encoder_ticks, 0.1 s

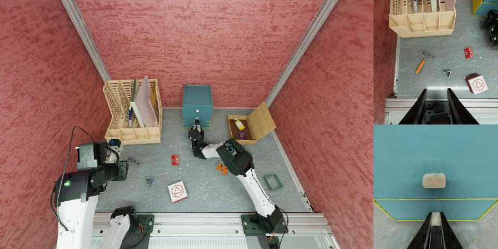R joints 38 145 87 45 40 9, 550 -13 37, 98 -4 -18, -4 -100 1, 14. L joints 10 47 65 -78 5 9, 177 322 234, 51 0 -86, 0 -100 0, 40. Camera -47 59 799, 63 -1 -78, 0 -100 1
2478,3703,3037,2556,2498,2154,14,2164,2578,2792,1159,2109,2146,40

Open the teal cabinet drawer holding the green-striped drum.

2491,3684,2999,2580,2522,2163,7,2164,2578,2792,1159,2109,2146,40
